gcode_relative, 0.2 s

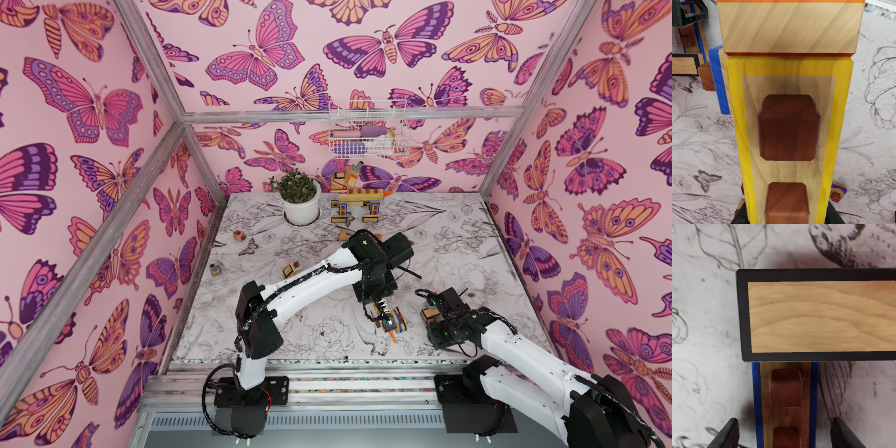R 142 -243 18, 20 5 -98, 29 -96 1, 53. L 197 -42 189, 6 -19 -98, -26 94 -20, 31. Camera -121 59 908, 62 1 -79, -1 -100 -2

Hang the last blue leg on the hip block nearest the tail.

T1 G91 G1 X-0.3 Y0.5 Z0.4 A0.0 B0.0 C0.0 S53.7
T2 G91 G1 X0.0 Y0.0 Z0.0 A0.0 B0.0 C0.0 S0.0
